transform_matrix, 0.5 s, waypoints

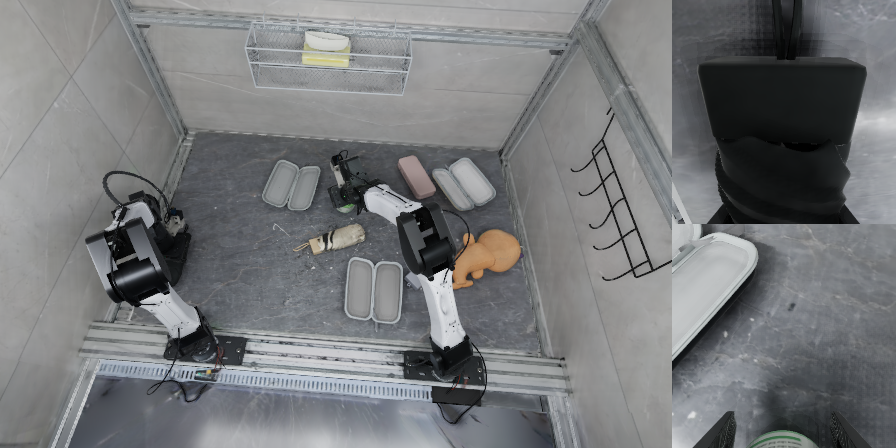R 498 -9 37, 54 31 -78, 49 -87 0, 60. L 235 451 24, -2 0 -100, 0 -100 0, 48. Camera -180 -24 985, 51 2 -86, 7 -100 2
right matrix: 0.681 0.494 0.540 0.498 0.385 -0.869 0.310 -0.009 0.623 -0.003 -0.783 0.037; gripper: 0.060
left matrix: 1.000 0.001 -0.015 0.235 0.001 -1.000 0.004 0.451 -0.015 -0.004 -1.000 0.024; gripper: 0.048

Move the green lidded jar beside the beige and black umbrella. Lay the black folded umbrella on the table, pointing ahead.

right matrix: 0.676 0.490 0.550 0.500 0.380 -0.872 0.309 -0.009 0.631 0.000 -0.776 0.041; gripper: 0.018
left matrix: 1.000 0.001 -0.005 0.241 0.001 -1.000 0.002 0.456 -0.005 -0.003 -1.000 0.014; gripper: 0.004
